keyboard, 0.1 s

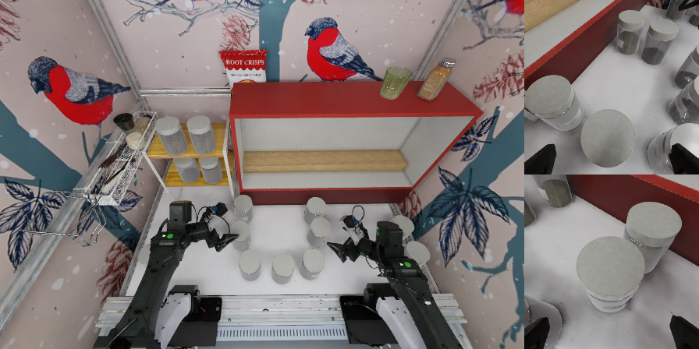R 276 743 333, -55 56 62, 75 0 67, 92. L -115 689 349, 74 51 43, 51 -1 -86, 92. Camera 883, 0 76 65, 100 0 0

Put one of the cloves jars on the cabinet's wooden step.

R> f1 s1
